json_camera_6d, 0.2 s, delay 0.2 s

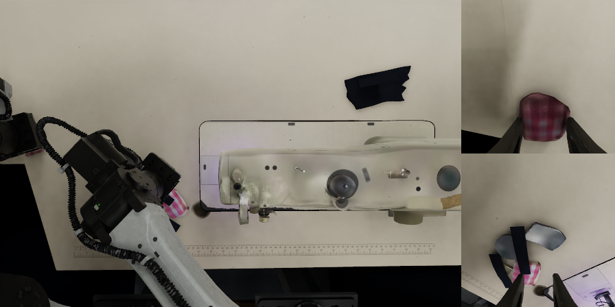R -139 55 688, -1 -2 100, 64 -76 -1, 30. L -395 -30 719, -3 -4 100, 96 -29 2, 44. Camera 741, 2 6 -100
{"right": {"position": [-0.139, 0.055, 0.688], "rotation": [-0.765, -0.644, -0.019, 0.644, -0.765, -0.007], "gripper": 0.030}, "left": {"position": [-0.395, -0.030, 0.719], "rotation": [-0.286, -0.957, -0.048, 0.958, -0.287, 0.018], "gripper": 0.044}}

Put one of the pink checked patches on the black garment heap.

{"right": {"position": [-0.148, 0.063, 0.701], "rotation": [-0.733, -0.679, -0.047, 0.680, -0.733, -0.019], "gripper": 0.031}, "left": {"position": [-0.395, -0.031, 0.716], "rotation": [-0.284, -0.957, -0.056, 0.959, -0.284, -0.004], "gripper": 0.041}}
